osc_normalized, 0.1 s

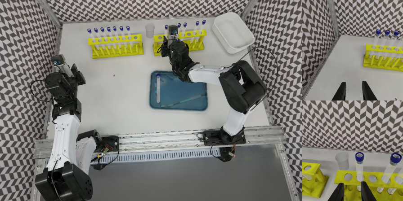R 478 -56 165, 96 18 -23, 18 -98 -3, 25. L 322 377 198, 92 18 -34, 19 -98 0, 25. Camera -46 52 836, 30 -2 -95, -6 -100 0

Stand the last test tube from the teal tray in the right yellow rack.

[-0.059, 0.027, -0.046, -0.016, 0.158, -0.013, 0.45, 0.000, 0.000, 0.000, 0.000, 0.000, 0.000, 0.46]
